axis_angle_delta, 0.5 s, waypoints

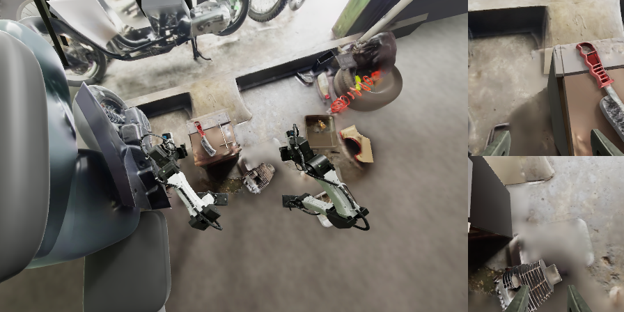R 292 -117 495, 52 19 -83, 25 -97 -7, 33. L 296 466 477, 72 11 -68, 19 -98 5, 73. Camera 73 141 1244, 22 1 -98, 3 -100 -1

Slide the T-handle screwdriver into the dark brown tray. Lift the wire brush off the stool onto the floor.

right position: 3.3 20.1 -3.9; rotation: 0.44 -0.53 0.72 12.9; gripper: 3.2
left position: 2.3 -8.8 -3.3; rotation: -0.08 0.38 0.92 15.5; gripper: 7.2
